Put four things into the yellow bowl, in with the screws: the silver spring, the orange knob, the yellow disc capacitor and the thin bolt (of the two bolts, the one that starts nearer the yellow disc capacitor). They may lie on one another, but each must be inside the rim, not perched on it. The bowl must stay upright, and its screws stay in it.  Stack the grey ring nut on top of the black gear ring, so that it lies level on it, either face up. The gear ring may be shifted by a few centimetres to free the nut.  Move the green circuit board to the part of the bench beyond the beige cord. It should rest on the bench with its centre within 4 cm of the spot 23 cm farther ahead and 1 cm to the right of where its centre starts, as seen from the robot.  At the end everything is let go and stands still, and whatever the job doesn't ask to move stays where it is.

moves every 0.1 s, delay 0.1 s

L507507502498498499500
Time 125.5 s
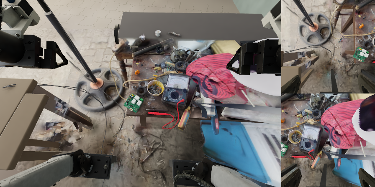C563 R569563303503587549600499496093 L433563310502588547600501495093

L513514503496495499500
L527529507491489498500
L538540511488484497500
L546551515485477496460
L549558518484472496460
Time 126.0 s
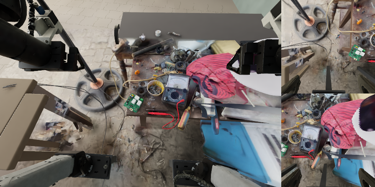C563 R569563303503587549600499496093 L444572311502593538600498499085

L551560519483468496460
L552560519484466496479
L552560519484465496488
L553560518484466496500
L550559523486469496500
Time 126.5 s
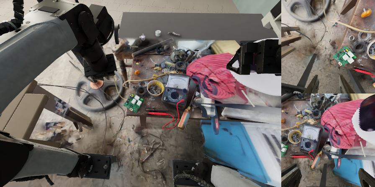C563 R569563303503587549600499496093 L466598318497599512596499529035

L548558527488473495500
L539553528493481496500
L532549527496487497500
L522536521499493498500
L517525519501495498500
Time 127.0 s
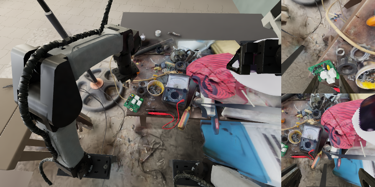C563 R569563303503587549600499496093 L482623329498600498586502551035

L511515513501497499500
L508510509
L505506503
L503504499
L502503497
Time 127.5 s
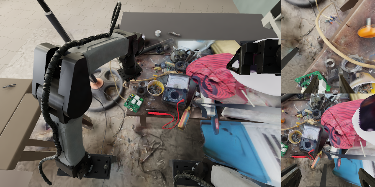C563 R569563303503587549600499496093 L485628334500600501585499553035

L502502497497499501500
L501502496497499501500
L501502496497500501500
L499502494497500501500
L499501496
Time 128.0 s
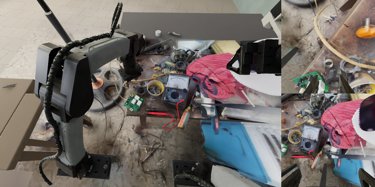C563 R569563303503587549600499496093 L486628334500600501584499554035

L499500498
hold
hold
hold
hold
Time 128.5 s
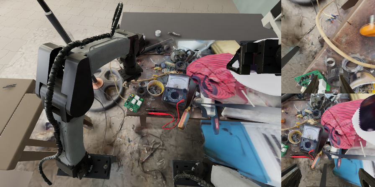C563 R569563303503587549600499496093 L486629333500600499584501554035

L501508500
L502516499
L502524499
L502530497
L502527498
L502522500
L502515502
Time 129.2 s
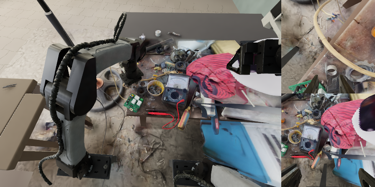C563 R569563303503587549600499496093 L486636333499600498585502553035

L501511501
L500509500
L499507498
L499506497
L499506497
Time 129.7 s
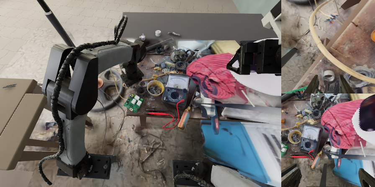C563 R569563303503587549600499496093 L487638334500600500585500553035

L499506497
L499505498
L500503499
hold
hold
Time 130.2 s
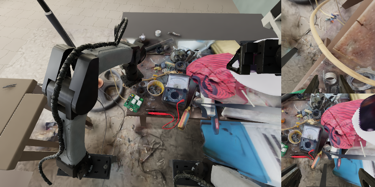C563 R569563303503587549600499496093 L487639333500600499584501554035

hold
hold
hold
L499500499500501500466
L499500499500501500466
L499500499500501500481
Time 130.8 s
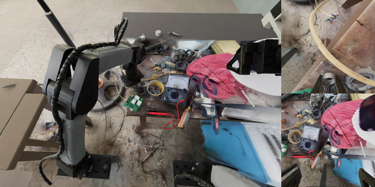C563 R569563303503587549600499496093 L487639333500600499584501554020

L499500500500501500481
L499500500500501500481
L499488499
L499477500
L499467500
L500458501
L501458503
L501462502
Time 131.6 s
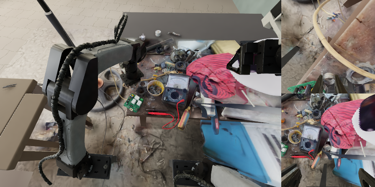C563 R569563303503587549600499496093 L486636332499600497585503553020

L500469501
L501473503503500499490
L502476504503500498490
L502477505504500498490
L502479505504500498490
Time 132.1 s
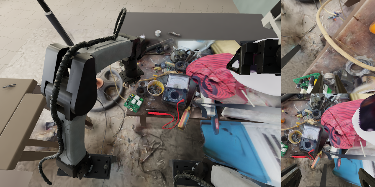C563 R569563303503587549600499496093 L486632332498600495585504553020

L502480505504500498490
L502481505504500498490
L502485504503500498490
L501493502
hold
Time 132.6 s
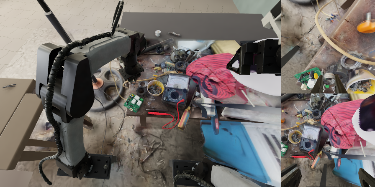C563 R569563303503587549600499496093 L487626333500600499585501553020

L499504499
L499504499
L499504500
L500504500
L500504500
L500503500
L500503500
L500503500
L500503500
L508499499
L517496499
L536490498
L552487496
L552491493
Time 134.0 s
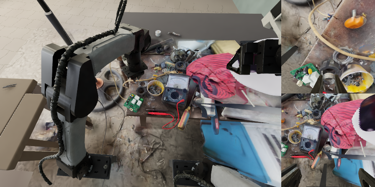C563 R569563303503587549600499496093 L494623335501600501586498552020

L543497490497497502490
L523503489496496503490
L512505491496495504490
L513509494496495503490
L523513496497496503490
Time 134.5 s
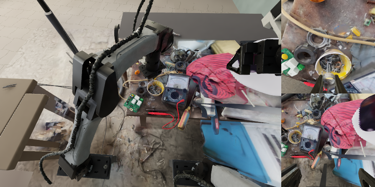C563 R569563303503587549600499496093 L510621333502600501586498550021

L523524496498497502490
L520533492498498503490
L509533493498498503490
L504530499499497502490
L501525502
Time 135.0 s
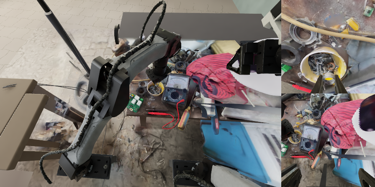C563 R569563303503587549600499496093 L518628331500600499586500551021

L501521502
L500515501
L499512500
L498511500
L498510500
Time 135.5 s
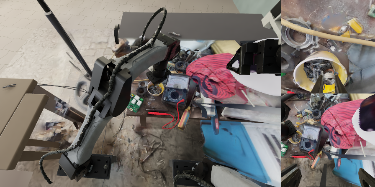C563 R569563303503587549600499496093 L518632332501600500586500552021

L498509500
L498509499
L497509499
L497507499
L498503500
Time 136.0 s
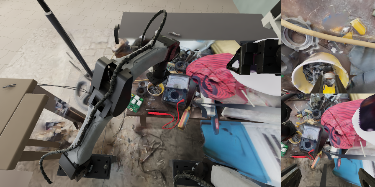C563 R569563303503587549600499496093 L518633332500600499585501553021

hold
hold
hold
L500499501501501500514
L500499501501501500509
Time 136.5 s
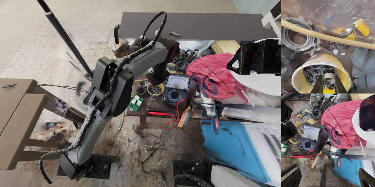C563 R569563303503587549600499496093 L518634332499600499585502553021

L500498501500500499507
hold
L500488499
L501479498
L499467503501504499500
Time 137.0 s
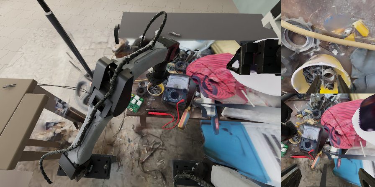C563 R569563303503587549600499496093 L518634332499600499585501553029

L497461509502506498500
L493471511506520497500
L489486512509533496500
L485497515513542495493
L492487528519548489493
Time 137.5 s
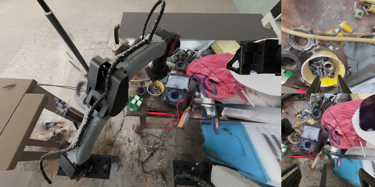C563 R569563303503587549600499496093 L515628333500600501593499536028

L501478539525551483500
L506477543526553481500
L506481541526554481500
L507484540526555482500
L507484538526555482500
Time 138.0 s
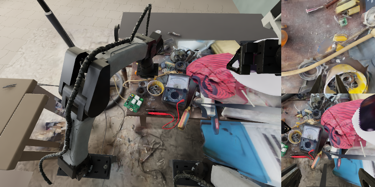C563 R569563303503587549600499496093 L508631341517598512597486480023

L508481538526556482500
L508478536527556482500
L507482534526557482500
L507488531525557483500
L507493530524557483500
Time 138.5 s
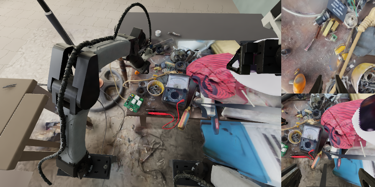C563 R569563303503587549600499496093 L505631354542590515564483425023

L506495521520550485500
L506494513517544487500
L507491505512534489500
L508489501509527490500
L508489497505518491500
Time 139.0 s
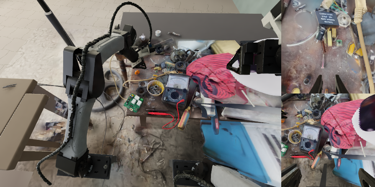C563 R569563303503587549600499496093 L504633363557582507518496402023

L506490496503511492500
L505490497502507493500
L505490499501505493500
L505491500501503494500
L505491501501502494500
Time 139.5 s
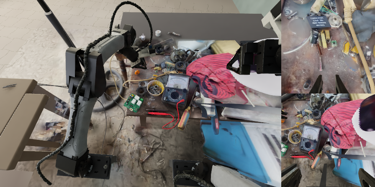C563 R569563303503587549600499496093 L504632362559581502507498400023

L504492502501502495500
L504493502501501496500
L503495502501501497500
L502498501
hold
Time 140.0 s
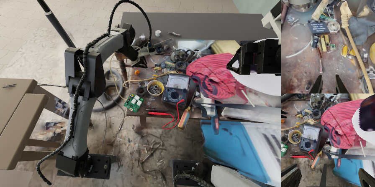C563 R569563303503587549600499496093 L505630362563578501505498400023

hold
L499502500
L499503499
L499502499
L499502499
L499502499
L499502499
L499502499
L501510502500498501500
L503517506500496501500
L505522508500496501500
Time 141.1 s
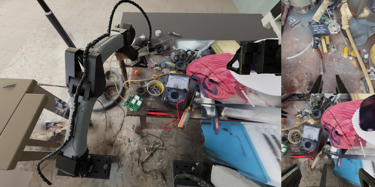C563 R569563303503587549600499496093 L506631363564577502505499400023

L506524510500496501500
L506523509
L505518509
L505510509
L504504509
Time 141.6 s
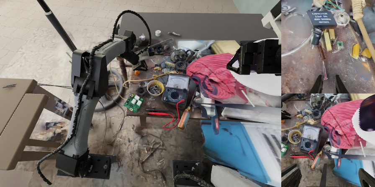C563 R569563303503587549600499496093 L506640365564577502508496400023

L503502507
L503502505
L502502504
L502502504
L502502504
L502502504
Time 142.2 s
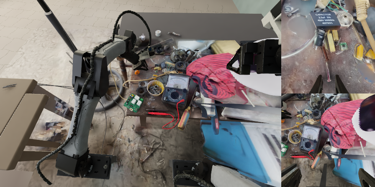C563 R569563303503587549600499496093 L507640366564577503508498400023

L502502503
L502502501
L502502500
L501502499
L501502499
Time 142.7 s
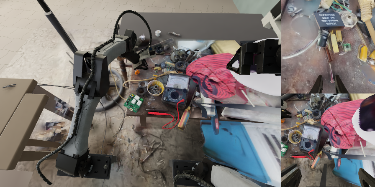C563 R569563303503587549600499496093 L507640367563577505510499400023

L500502498
L500502498
L500502498
L500502498
L500502498
L500502498
L500502498499501500478
L500502498499501500478
L500502498499501500492
